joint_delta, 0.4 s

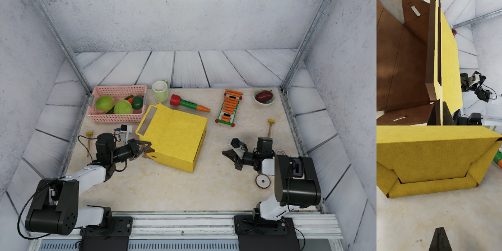R joints -6 91 23 18 -60 -44, 290 -188 70, 42 82 -39, 89 -46 -1, 0. L joints -5 77 23 28 49 -50, 302 146 141, 51 -81 -29, -13 -41 90, 2. Camera -140 -36 950, 55 1 -83, 0 -100 -2

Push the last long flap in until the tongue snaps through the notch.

R492490548410495472500 L499470526442502512498
